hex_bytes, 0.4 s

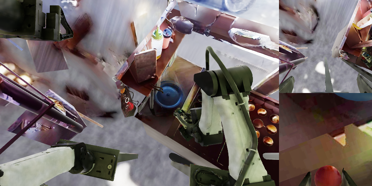R 154 810 131, -22 93 29, 80 0 60, 44. L -227 247 256, 10 90 43, 99 -3 -17, 92. Camera 829, -9 92 38, 100 9 0

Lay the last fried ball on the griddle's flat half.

80580380480080080088C800800800800800800000
